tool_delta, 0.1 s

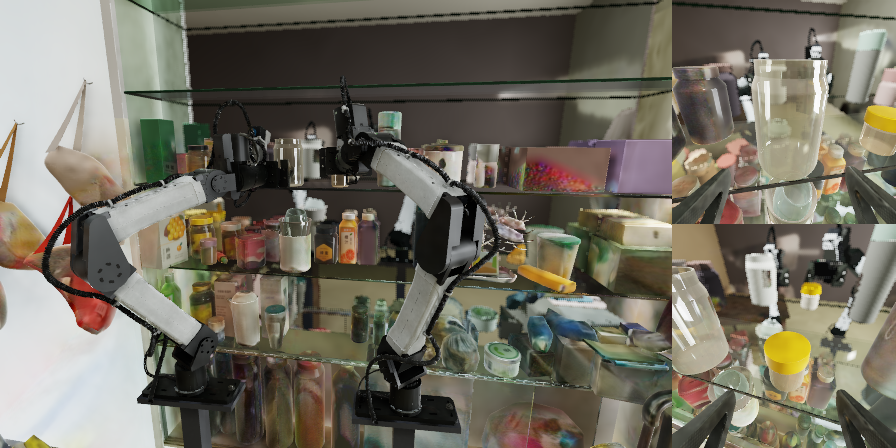R 17 52 949, -11 20 97, 99 0 11, 82. L -163 65 967, 33 -4 94, 95 -2 -33, 94. Camera 637, 0 21 98, 100 0 0

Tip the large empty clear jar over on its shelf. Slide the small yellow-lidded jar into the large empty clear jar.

R500500500500500500499 L513501496499503501501
